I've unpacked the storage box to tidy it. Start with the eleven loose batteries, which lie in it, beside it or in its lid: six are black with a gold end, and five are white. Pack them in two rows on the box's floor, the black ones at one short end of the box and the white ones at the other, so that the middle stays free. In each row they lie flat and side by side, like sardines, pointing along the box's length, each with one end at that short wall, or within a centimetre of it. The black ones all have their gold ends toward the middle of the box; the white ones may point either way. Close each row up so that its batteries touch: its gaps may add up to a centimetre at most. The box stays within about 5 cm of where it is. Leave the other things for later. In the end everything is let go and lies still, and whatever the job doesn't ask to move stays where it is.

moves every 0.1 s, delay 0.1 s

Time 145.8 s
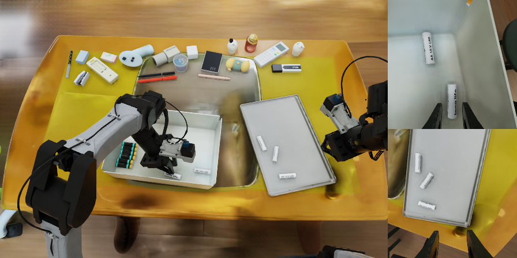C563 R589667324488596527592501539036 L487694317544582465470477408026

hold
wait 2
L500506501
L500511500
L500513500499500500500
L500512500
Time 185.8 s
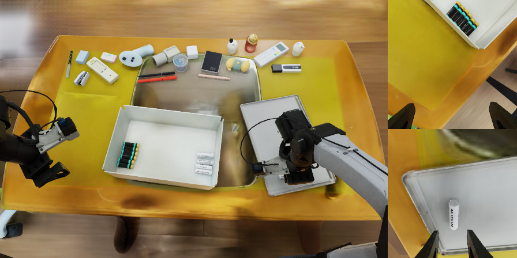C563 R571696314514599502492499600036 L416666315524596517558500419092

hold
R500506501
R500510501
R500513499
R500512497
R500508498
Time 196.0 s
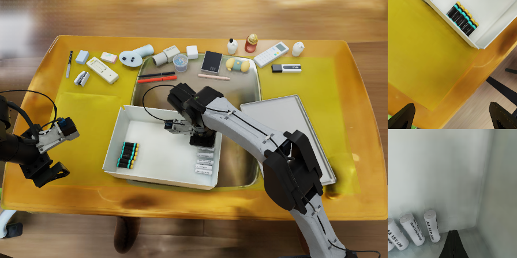C563 R511699343513598514517484597002 L416666315524596517558500419092

R506513496499500496500
R506510497500500496500
R505508498500500497500
R504506499501500497500
R504505499501500497500
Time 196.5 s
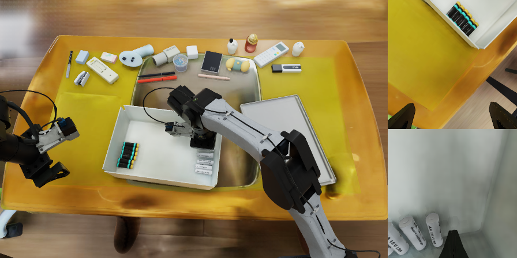C563 R512701342514598512517485598002 L416666315524596517558500419092

R504505499501500497500
R504505499501500497500
R504505499
R503503500
hold
hold
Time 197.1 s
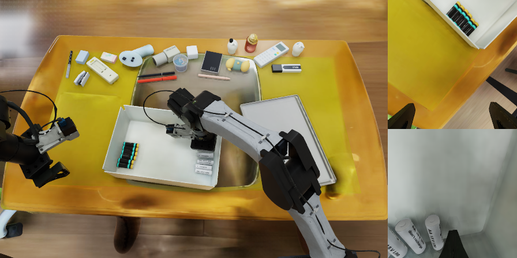C563 R513702342517598513516484597002 L416666315524596517558500419092

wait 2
R500500497499500500500
R500500493498499499500
R499500492498499498500
R499499491498498498500
R499499491497498498500
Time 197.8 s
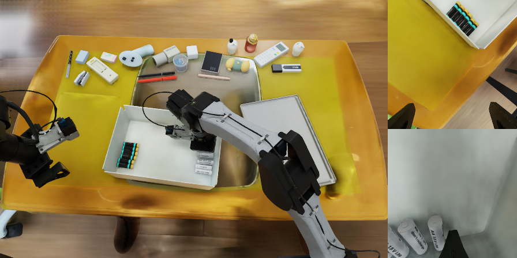C563 R512703341517598513515484598002 L416666315524596517558500419092

R501499491497499498500
R501499492497499498500
R500499492497498498500
R500499491497498498500
R499499492498498498500
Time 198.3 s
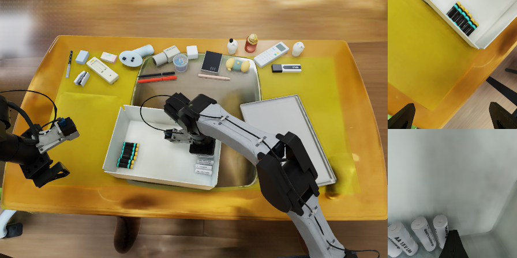C563 R512703338520597511513487598002 L416666315524596517558500419092

R499499491498498498500
R500499491497498498500
R501499490497498497500
R501499490497499497500
R500500492497499498500
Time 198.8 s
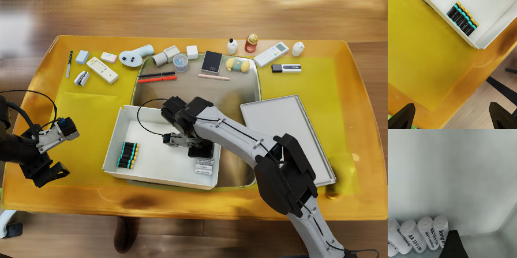C563 R512703335521597510511488599002 L416666315524596517558500419092

R499500493
R499500496
R499499496
R500499497
R500499497
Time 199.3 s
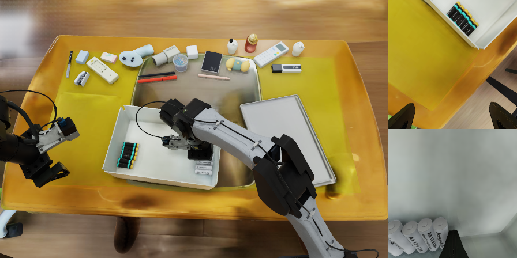C563 R511703334522597509510489599002 L416666315524596517558500419092

R500498497
R500498497
R499499498
R498499499
R498498500
R498498501
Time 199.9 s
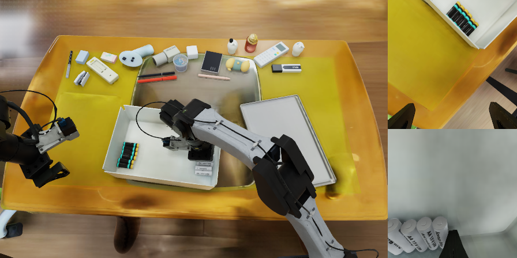C563 R512703333524597508510490599002 L416666315524596517558500419092

R498498501
R497498502
R498497502
R498498502
R499499501
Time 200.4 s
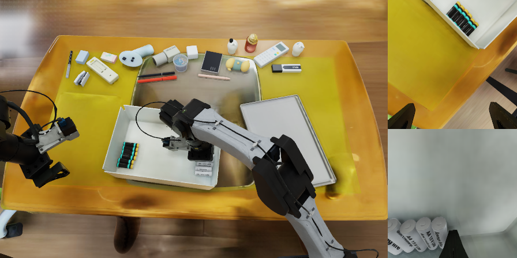C563 R512703333524597508510490599002 L416666315524596517558500419092

hold
R500490506502500503500
R500482511505501505500
R500474514506502506500
R500466515508502507500
R499453515505504509500
R499443513502505511500
R503431510501505513500
R509427507501504515500
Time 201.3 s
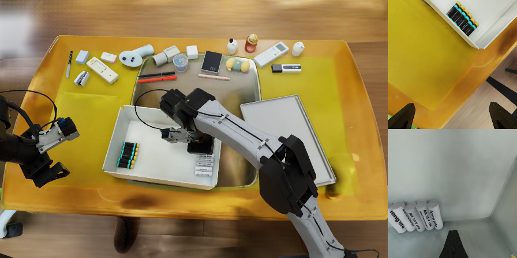C563 R511694336519598507513490599002 L416666315524596517558500419092

R519437501500503514534
R525448498500502513534
R533459493500501511517
R540470488498499509500
R543476488499498509500
